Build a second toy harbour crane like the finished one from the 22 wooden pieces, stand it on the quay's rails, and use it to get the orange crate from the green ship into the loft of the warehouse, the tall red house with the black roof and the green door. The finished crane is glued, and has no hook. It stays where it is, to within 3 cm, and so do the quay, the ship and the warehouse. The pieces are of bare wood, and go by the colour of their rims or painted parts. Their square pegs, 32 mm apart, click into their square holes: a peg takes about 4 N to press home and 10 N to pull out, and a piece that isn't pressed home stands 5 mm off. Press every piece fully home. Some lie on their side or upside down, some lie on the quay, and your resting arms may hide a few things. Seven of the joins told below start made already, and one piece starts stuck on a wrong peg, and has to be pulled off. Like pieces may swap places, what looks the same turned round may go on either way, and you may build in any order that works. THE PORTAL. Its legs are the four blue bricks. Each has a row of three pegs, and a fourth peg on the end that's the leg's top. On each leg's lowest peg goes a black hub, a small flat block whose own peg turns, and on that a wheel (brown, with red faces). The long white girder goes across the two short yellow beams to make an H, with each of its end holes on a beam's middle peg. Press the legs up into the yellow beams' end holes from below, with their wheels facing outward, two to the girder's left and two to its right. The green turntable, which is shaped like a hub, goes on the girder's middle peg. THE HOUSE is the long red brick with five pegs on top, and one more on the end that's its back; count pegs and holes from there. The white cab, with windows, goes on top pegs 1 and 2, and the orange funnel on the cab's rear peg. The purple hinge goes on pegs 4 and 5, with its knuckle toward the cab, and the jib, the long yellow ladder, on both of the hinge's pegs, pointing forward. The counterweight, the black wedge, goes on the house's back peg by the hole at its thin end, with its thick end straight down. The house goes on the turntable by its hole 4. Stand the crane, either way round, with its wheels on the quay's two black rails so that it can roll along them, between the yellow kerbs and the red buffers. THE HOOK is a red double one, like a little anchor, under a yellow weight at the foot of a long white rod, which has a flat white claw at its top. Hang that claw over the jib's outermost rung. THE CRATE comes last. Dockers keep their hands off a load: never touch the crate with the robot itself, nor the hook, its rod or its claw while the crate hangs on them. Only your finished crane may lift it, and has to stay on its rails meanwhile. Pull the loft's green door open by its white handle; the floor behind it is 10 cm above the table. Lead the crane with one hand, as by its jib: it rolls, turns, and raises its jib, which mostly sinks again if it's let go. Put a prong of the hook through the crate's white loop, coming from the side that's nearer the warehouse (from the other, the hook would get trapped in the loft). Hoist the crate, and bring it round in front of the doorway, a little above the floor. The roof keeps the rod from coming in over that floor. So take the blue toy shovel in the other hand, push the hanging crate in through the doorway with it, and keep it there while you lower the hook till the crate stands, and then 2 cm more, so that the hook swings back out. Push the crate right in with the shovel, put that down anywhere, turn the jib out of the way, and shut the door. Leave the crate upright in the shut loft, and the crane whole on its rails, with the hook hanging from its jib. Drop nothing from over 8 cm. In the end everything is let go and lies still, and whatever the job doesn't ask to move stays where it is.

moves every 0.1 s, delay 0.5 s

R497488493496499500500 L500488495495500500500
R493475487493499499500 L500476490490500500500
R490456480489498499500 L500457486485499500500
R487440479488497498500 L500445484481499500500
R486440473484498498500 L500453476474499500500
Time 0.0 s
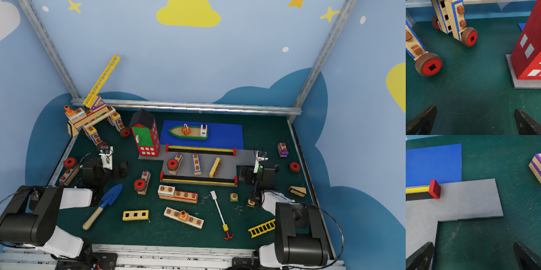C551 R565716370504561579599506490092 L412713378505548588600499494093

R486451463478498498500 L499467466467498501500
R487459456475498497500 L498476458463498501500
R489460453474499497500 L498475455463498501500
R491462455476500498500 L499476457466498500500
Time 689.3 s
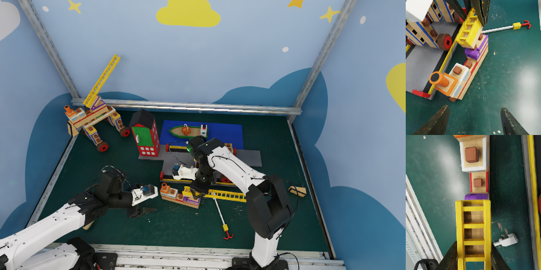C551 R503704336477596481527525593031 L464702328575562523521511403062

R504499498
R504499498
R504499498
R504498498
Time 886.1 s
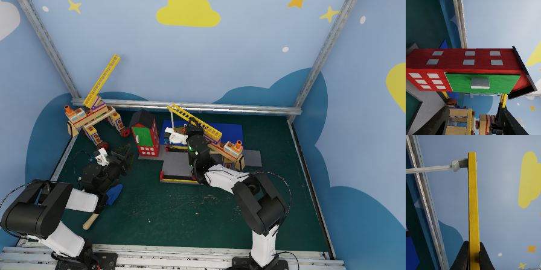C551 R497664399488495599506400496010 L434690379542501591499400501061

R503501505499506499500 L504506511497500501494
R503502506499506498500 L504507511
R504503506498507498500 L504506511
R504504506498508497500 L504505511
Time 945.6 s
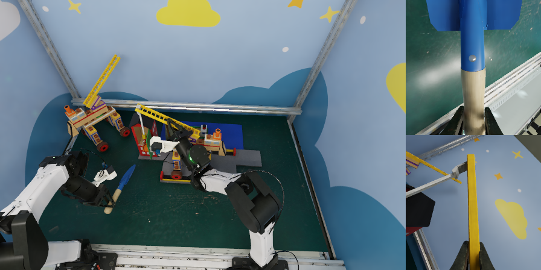C551 R475652385446465577550413496010 L426701323554583488581445479024

R483496495504495500500 L509492507501499495490
R485497495504496500500 L509493507501499495490
R490497496503496499500 L508493507501499496490
R495497497502497499500 L508493507501500496490
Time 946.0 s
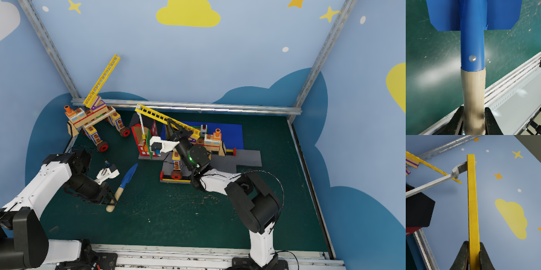C551 R475652385446465577550413496010 L427701325554583487580445478024

R498497498 L508493507501500496490
R498497499 L508493507501500496490
R499497499 L508493507501499496490
R499497499 L508493507501499496490
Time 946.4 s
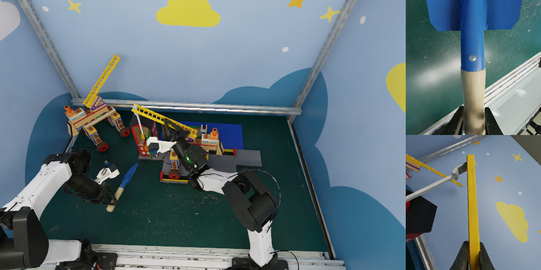C551 R471652385445464575550414496010 L427701325554583487580444479024

R498497499 L508493506501500496490
R499497499 L508493506502500496490
R499497499 L508493507502500496490
R498497499 L508493506501500496490
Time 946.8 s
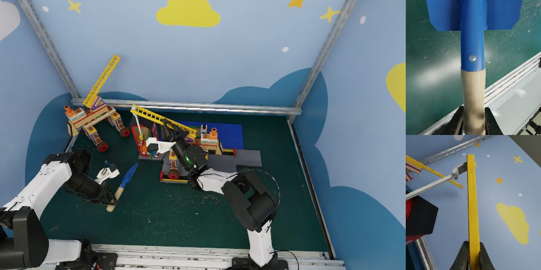C551 R471652385444464575550413496010 L427701325554583487580444479024

R499497499 L508493506501500496490
R499497499 L508493506501500496490
R499497499 L508493506501500496490
R499497499 L508493506501500496490
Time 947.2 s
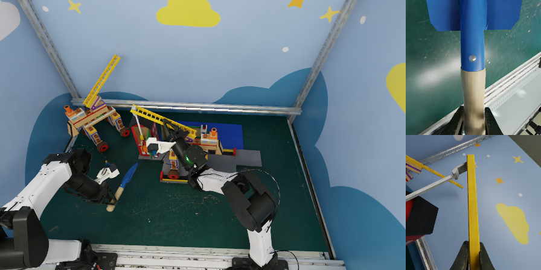C551 R471652385444464575550413496010 L427701325554583488580444479024

R499497499 L507493505501499496490
R499497499 L505495503501499497490
R499497500 L503498501
R499497500 L502499501
R500497500 L502499501
R500497500 L502499501
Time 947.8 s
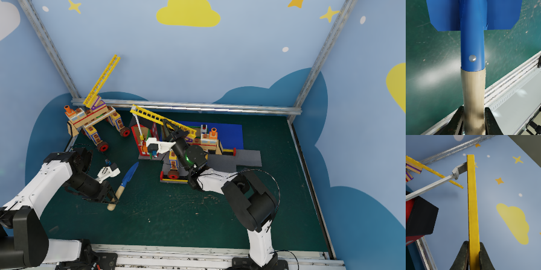C551 R471652385444464575550413496010 L428700326555583488580444478024

R500497500 L502499501
R500497500
R501497501
R501497501
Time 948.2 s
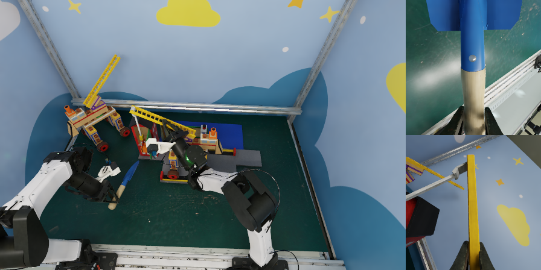C551 R470652384443464574549413496010 L429699326557582488579442479024

R500498500
R499498499 L501499505
R498498500 L501498509
R498498500 L501498512
R497499500 L501498514
R496499500 L501499513
R496499500500501501500 L501499512
R496499500 L501500509
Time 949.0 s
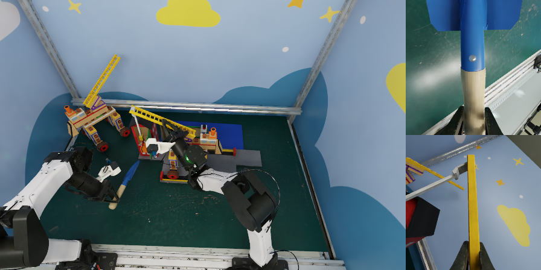C551 R470652384442464574549413497010 L429699327557581489578442478024

R497499500 L501500508
R497499500 L501499508
R497499500 L501499509
R497499500 L500500507
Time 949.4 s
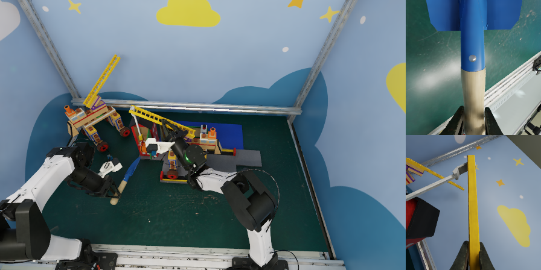C551 R469652384442464573549413496010 L430698331557581489578442478024

R497499500500502502500 L500500504
R498498500
R498499500
hold
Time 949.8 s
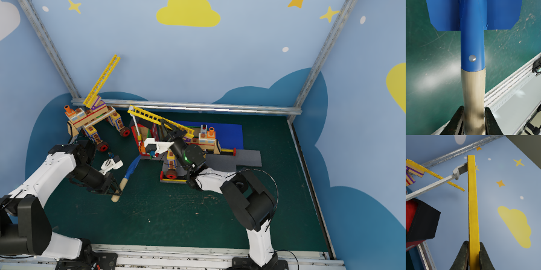C551 R469652384442464573549413497010 L430698333557581489578442478024

hold
hold
hold
hold
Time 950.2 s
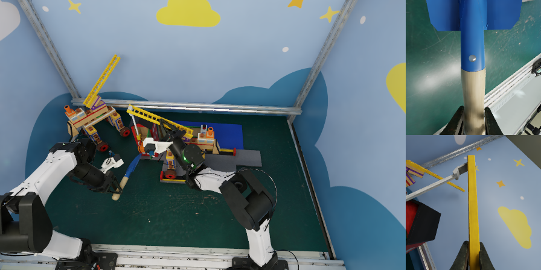C551 R468651385442464573550413497010 L430698334557581489578442478024

hold
hold
hold
hold
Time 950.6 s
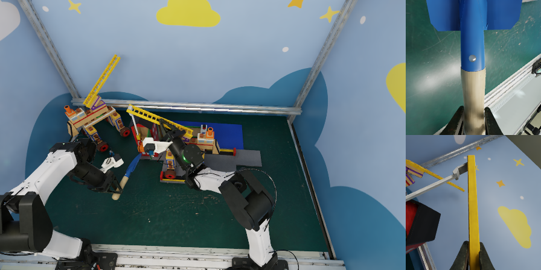C551 R468651385443464574550413496010 L430698335557581489578442478024

hold
hold
hold
hold
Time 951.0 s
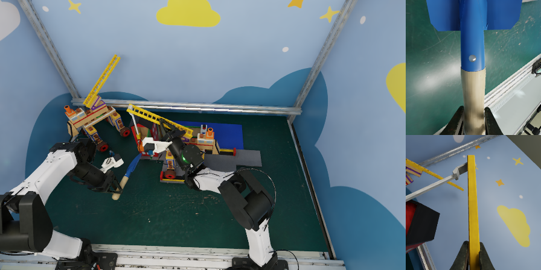C551 R468651385444463574550414495010 L430698335557581489578442478024

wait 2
L502500502
L503500504
L504500507
L504500508
L503500510
L502500510
L501500511
L501500511
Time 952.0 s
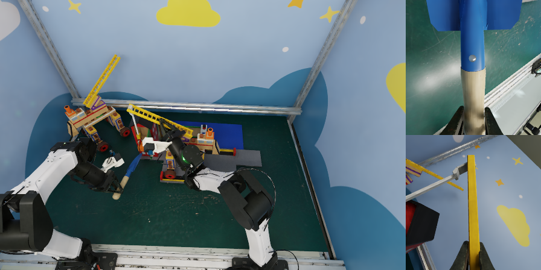C551 R468651385444463574551414495010 L431698335557581488578442478024

L501500510
L501500510
L501500510
L501500510
